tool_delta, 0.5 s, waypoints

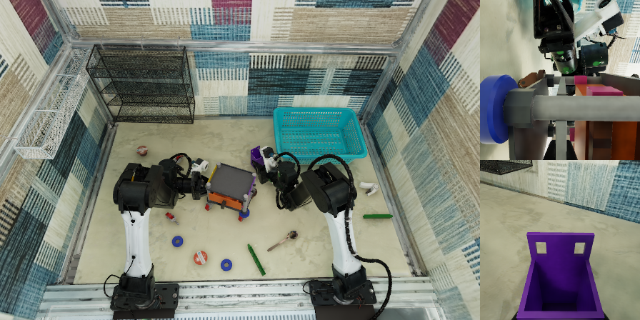R 89 941 655, -52 23 82, 84 -1 54, 41. L -70 907 515, 100 2 -3, 2 -100 2, 6. Camera 982, 1 82 57, 100 -1 0

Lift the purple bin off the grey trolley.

R496499506498500501489 L500500500500500500494
